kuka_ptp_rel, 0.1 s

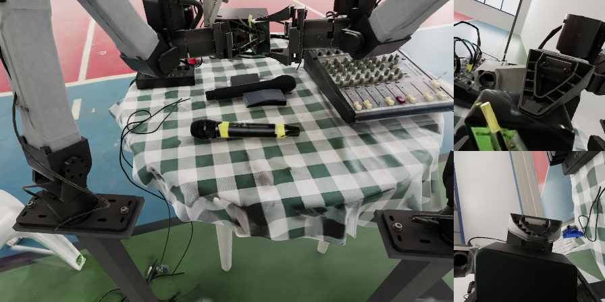R joints 24 104 49 45 -56 93, 344 -3 192, 16 98 -9, -19 -6 -98, 62. L joints -25 104 42 62 51 -21, 336 12 194, 24 -97 0, -91 -23 35, 91. Camera -252 0 412, 72 11 -68, 10 -99 -5

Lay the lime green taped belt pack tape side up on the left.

R: GRIP(35.3)
L: PTP_REL {A1 -0.15, A2 0.09, A3 0.13, A4 -0.08, A5 -0.15, A6 0.00}
L: GRIP(92.0)
